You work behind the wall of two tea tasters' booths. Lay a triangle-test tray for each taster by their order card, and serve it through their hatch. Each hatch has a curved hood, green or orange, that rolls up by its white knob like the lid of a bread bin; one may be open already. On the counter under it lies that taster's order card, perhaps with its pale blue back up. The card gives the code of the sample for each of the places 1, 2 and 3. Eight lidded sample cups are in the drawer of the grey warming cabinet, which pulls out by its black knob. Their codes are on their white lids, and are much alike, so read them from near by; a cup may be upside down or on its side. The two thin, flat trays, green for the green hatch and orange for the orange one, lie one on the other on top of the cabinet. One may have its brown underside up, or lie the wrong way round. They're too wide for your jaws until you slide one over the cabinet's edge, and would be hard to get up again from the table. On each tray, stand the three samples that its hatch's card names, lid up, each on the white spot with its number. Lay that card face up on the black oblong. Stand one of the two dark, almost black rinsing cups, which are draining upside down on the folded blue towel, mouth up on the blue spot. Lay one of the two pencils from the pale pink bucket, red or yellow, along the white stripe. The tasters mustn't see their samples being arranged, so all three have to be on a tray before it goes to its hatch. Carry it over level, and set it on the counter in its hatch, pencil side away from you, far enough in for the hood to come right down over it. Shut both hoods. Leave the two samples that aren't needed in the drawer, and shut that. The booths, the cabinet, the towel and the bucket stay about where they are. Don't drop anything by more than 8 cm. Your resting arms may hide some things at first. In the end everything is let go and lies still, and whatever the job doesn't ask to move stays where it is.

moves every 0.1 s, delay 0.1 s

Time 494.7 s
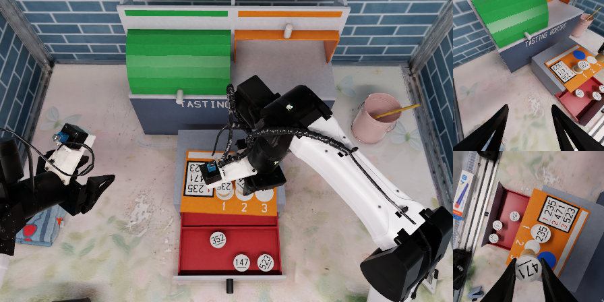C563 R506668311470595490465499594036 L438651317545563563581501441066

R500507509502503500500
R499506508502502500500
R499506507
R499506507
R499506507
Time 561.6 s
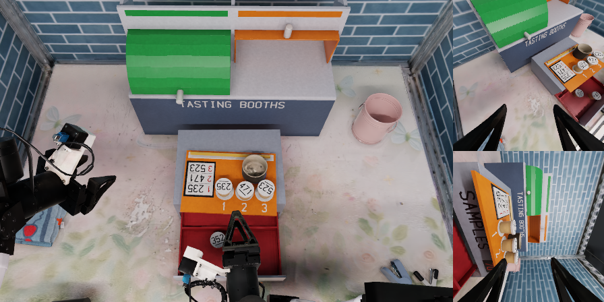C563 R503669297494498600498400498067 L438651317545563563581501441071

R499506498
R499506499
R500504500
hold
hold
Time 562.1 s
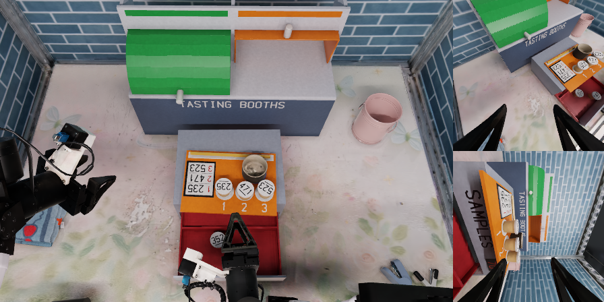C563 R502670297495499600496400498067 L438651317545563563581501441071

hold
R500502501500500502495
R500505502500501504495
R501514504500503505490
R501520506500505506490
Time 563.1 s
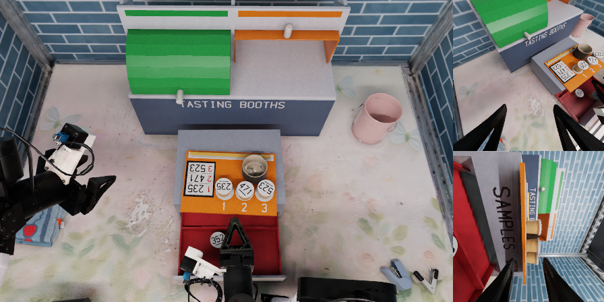C563 R503684300500499600495400499042 L438651317545563563581501441071

R496501514500500502490
R494500513500499501490
R493498512500499501493
R493499512
R494500512
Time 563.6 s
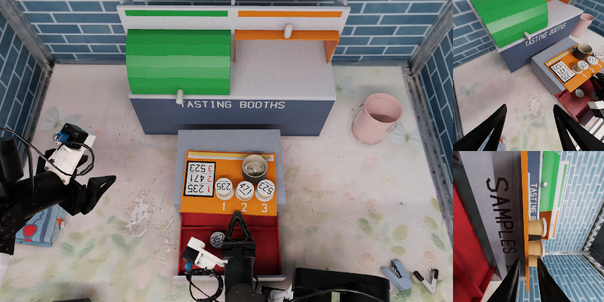C563 R504685304503499600497400499027 L438651317545563563581501441071

R494501512
R493501511
R493500508
R493499505
R493499503
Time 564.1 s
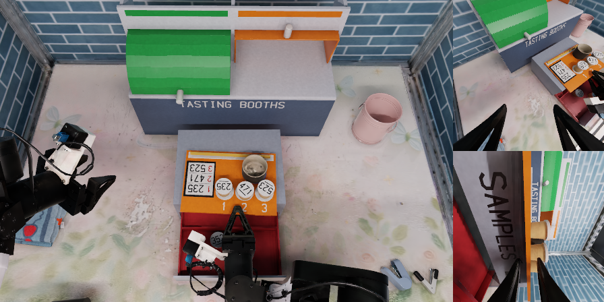C563 R504685307503499600497400499026 L438651317545563563581501441071

R494499503
R494498503
R495499503
R497499502
hold
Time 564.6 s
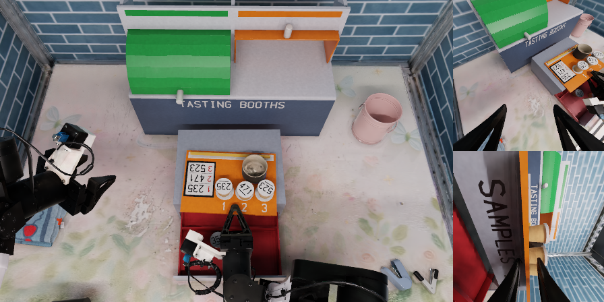C563 R503685308502499600497400499026 L438651317545563563581501441071

hold
hold
R501500500500501500474
R501500500500501500474
R501500500500501500491
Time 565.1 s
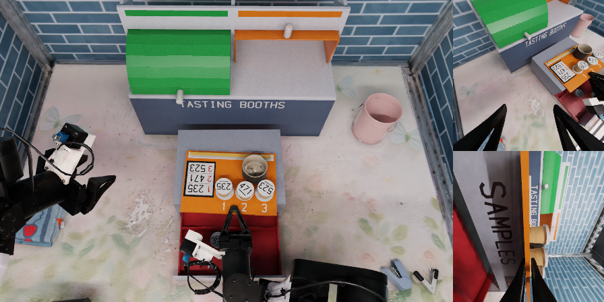C563 R502685308502499600497400499007 L438651317545563563581501441071

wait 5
R500498500500500499496
R500496500
R500492499500500497496
R500488499500500496496
R501480499499500495496
R501473498499500494496
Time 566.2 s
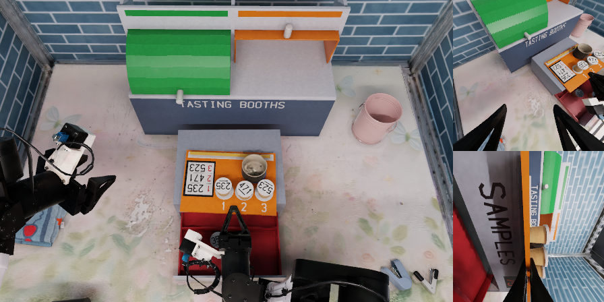C563 R502685308502499600495400499005 L438651317545563563581501441071

R501458498500500498496
R500447498501500503496
R500453499502500506496
R501465499502500507496
R502482499501500504496
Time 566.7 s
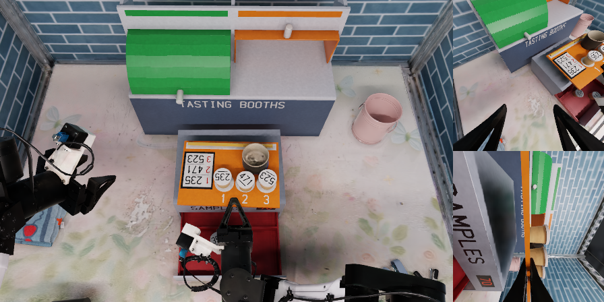C563 R502672308502499600494400499005 L438651317545563563581501441071

R502488498
R501487498501500504496
R501485498501500506496
R502484499501500507496
R502484499502500507496
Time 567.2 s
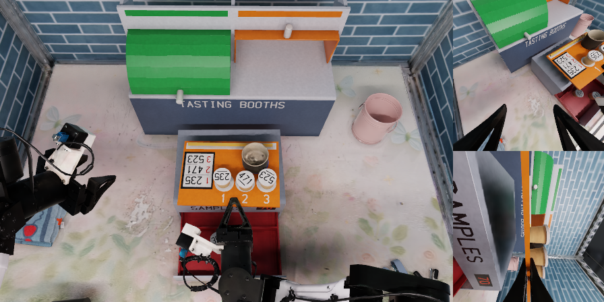C563 R502672308502500600490400500005 L438651317545563563581501441071

R501485499502500507496
R500490499501500506496
R500494499501500504496
R500495499501500503496
R499497499
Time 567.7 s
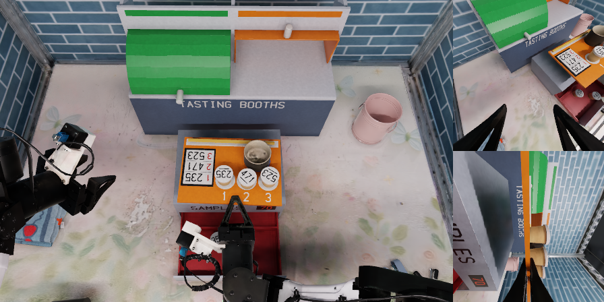C563 R503668308502499600495400499005 L438651317545563563581501441071

R499499500
hold
hold
R499502500
R499502500
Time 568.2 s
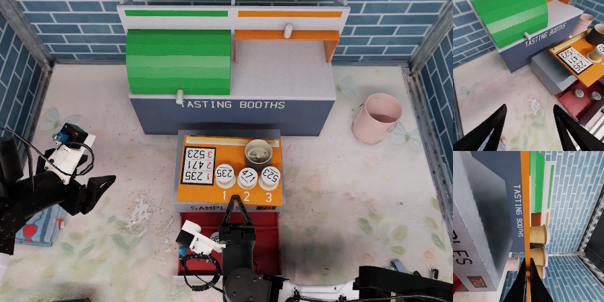C563 R503667308502498600497400498005 L438651317545563563581501441071

R499502500
R499502500
R499502500
R499502500
R499502500
R499502500
R499502500
R499502500
R500502500
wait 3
R502498501499500499496
R503496503499499497496
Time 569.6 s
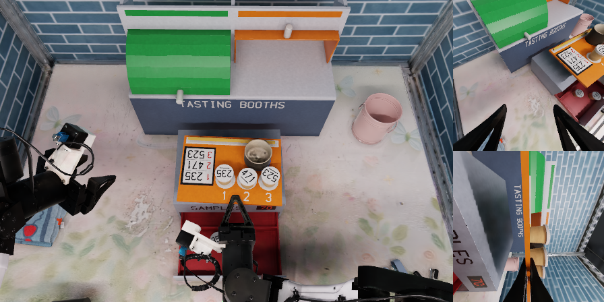C563 R503668308502498600497400498005 L438651317545563563581501441071

R509492509499498497496
R516485515
R525484520500497501496
R530489522500496501496
R532497522499496499496
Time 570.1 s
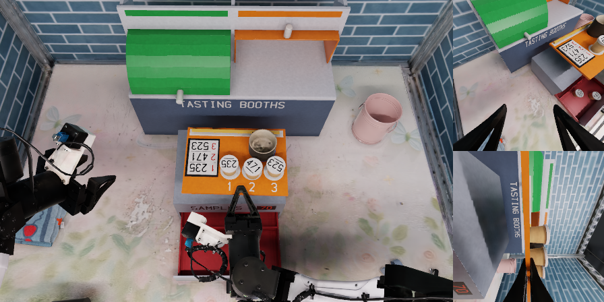C563 R507663312501498600496400498005 L438651317545563563581501441071

R531500522499495499496
R530501522499494500496
R531501521499493500496
R530501521499493501496
R530501520500493501496
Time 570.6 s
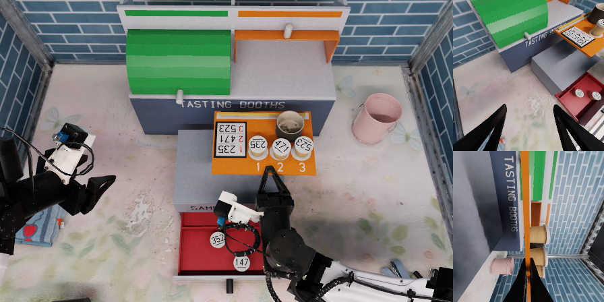C563 R522663322500499600494400499005 L438651317545563563581501441071

R523499523500494502496
R517498525501494503496
R510496529502495503496
R505493532502495504496
R501491538503497504496
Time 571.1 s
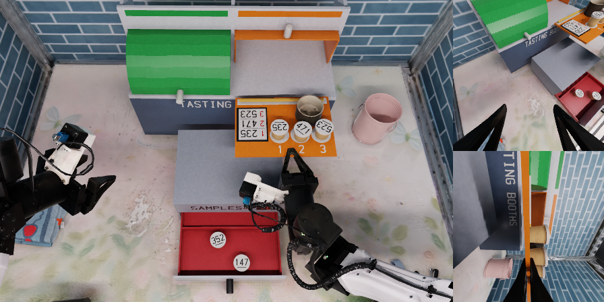C563 R533665333498501600493400501005 L438651317545563563581501441071

R500484542504498506496
R499483529505498506496
R500484526505498506496
R500486524505499506496
R500485528506499506496
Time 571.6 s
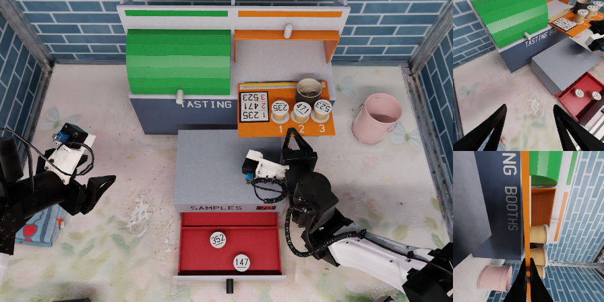C563 R534666346498504600492400504005 L438651317545563563581501441071

R502485523506500505496
R503488517506500505496
R502489514506500505496
R502490513506500504496
R503490512505501504496
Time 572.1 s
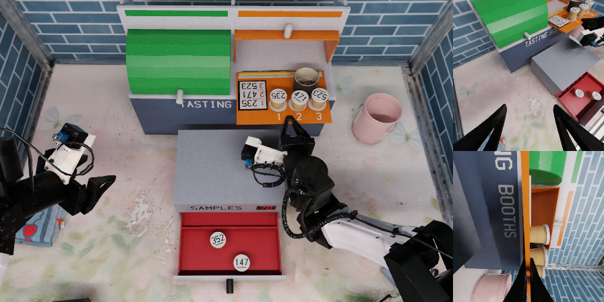C563 R533667354498503600494400503005 L438651317545563563581501441071

R504491511505501503496
R504491510505501503496
R504493509504501503496
R504495508503501502496
R504494506503501502496
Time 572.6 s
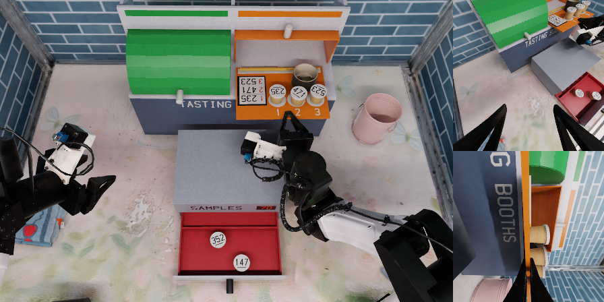C563 R533668358498502600495400502005 L438651317545563563581501441071

R505494504503501502496
R505494503503501501496
R505494502503501501496
R505494502503501501496
R505493502503501501496
R504493502
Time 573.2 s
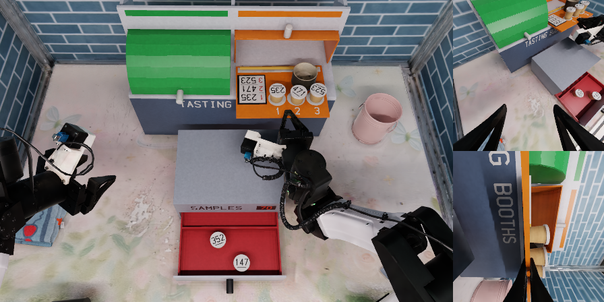C563 R533668358497501600496400501005 L438651317545563563581501441071

R503493501
R501494500
R500494500
R500495500
R500497500
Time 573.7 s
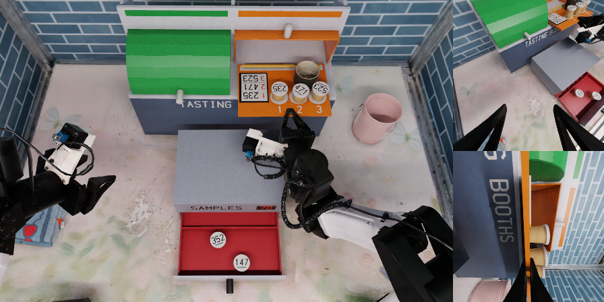C563 R534667359498500600496400500005 L438651317545563563581501441071

hold
hold
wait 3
R500501502
R499501504
R499501506499501500496
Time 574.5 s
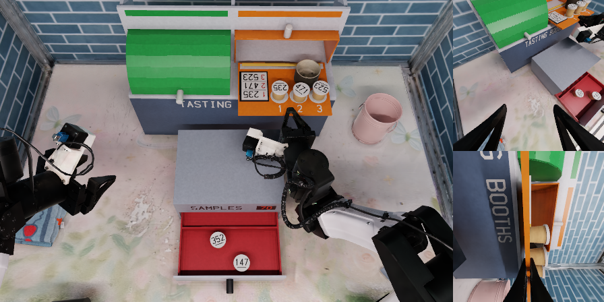C563 R535667359498499600496400499005 L438651317545563563581501441071

R499500509
R499498509
R499501509
R499504509
R499505509
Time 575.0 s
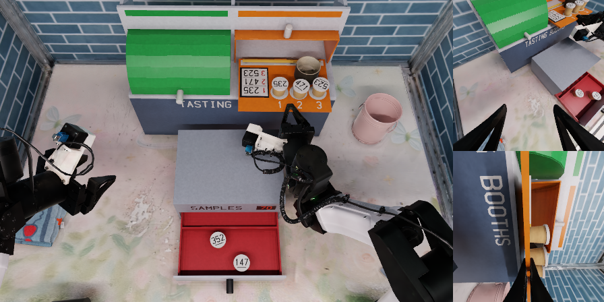C563 R535667362499498600497400498005 L438651317545563563581501441071

R499505510
R499503509
R499503509
R498501509
R498501510
